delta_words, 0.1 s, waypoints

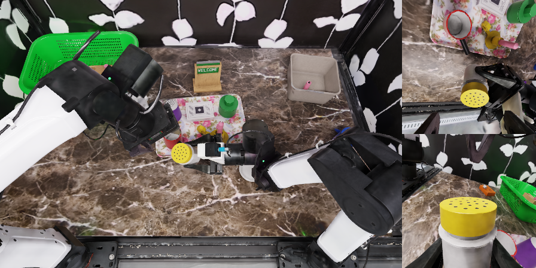R -26 599 242, -99 16 3, -1 -27 96, 49. L -81 502 243, 35 93 11, 84 -36 39, 73. Camera 719, 1 89 45, 100 -1 0

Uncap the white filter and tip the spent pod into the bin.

R left 1 up 3 near 3 ccw 1 tipleft 2 close 13 L right 13 down 11 near 9 tipnear 1 ccw 1 tipright 3 open 1
